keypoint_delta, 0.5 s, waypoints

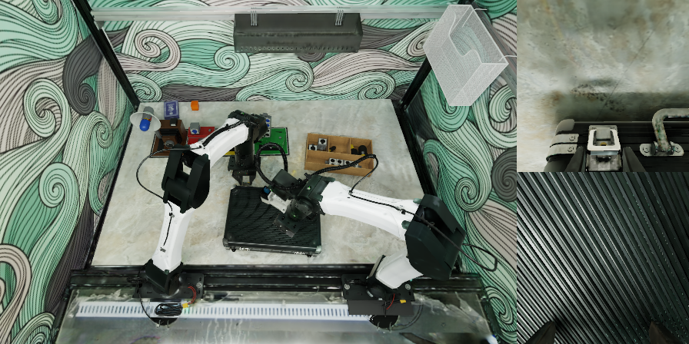R 79 809 319, -17 98 11, 57 1 82, 68. L -56 830 467, -1 97 -23, 100 -1 -8, 26. Camera 888, -1 85 52, 100 2 0

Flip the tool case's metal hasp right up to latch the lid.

R504519495511504485518504492 L502504506511499495481498497
